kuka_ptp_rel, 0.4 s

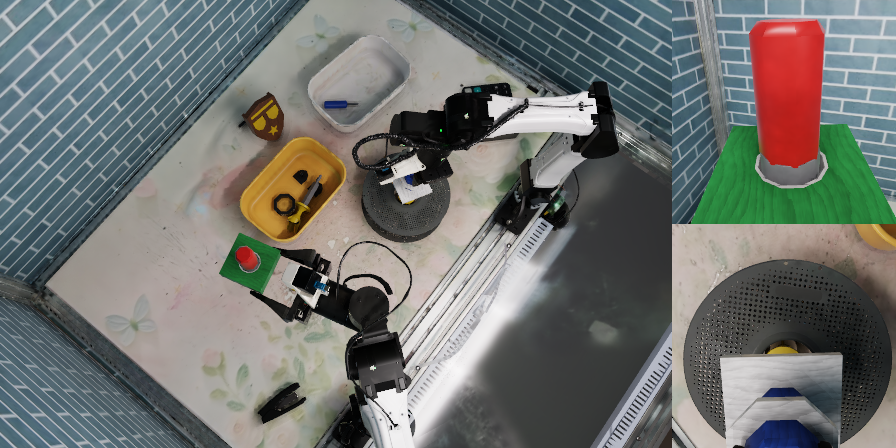R joints 39 84 81 -74 -5 -21, 222 -108 196, 12 22 -97, 87 -49 0, 31. L joints -38 49 63 -14 -52 -2, 276 254 436, 97 24 0, 24 -97 2, 72. Camera 72 344 1417, 17 -21 -96, -79 -62 0

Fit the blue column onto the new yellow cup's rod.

R: PTP_REL {A1 -0.17, A2 -0.41, A3 -3.00, A4 2.53, A5 -0.04, A6 -0.17}
R: GRIP(0.0)
L: GRIP(31.0)
